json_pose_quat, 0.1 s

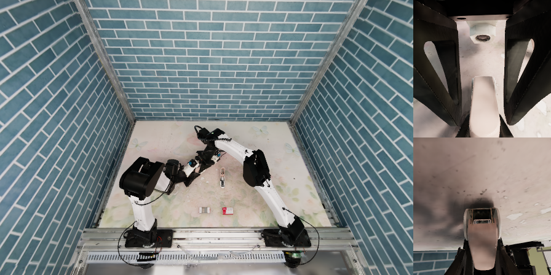R 332 95 48, -33 46 -83, -85 -53 4, 36. L 322 105 13, 46 -74 -48, -84 -54 1, 26. Camera -133 65 884, 63 -1 -77, -1 -100 1
{"right": {"position": [0.332, 0.095, 0.048], "rotation": [0.126, -0.833, 0.467, 0.267], "gripper": 0.036}, "left": {"position": [0.322, 0.105, 0.013], "rotation": [0.251, 0.756, -0.411, 0.444], "gripper": 0.026}}

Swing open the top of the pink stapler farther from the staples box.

{"right": {"position": [0.329, 0.098, 0.049], "rotation": [0.127, -0.836, 0.464, 0.264], "gripper": 0.035}, "left": {"position": [0.322, 0.105, 0.014], "gripper": 0.016}}
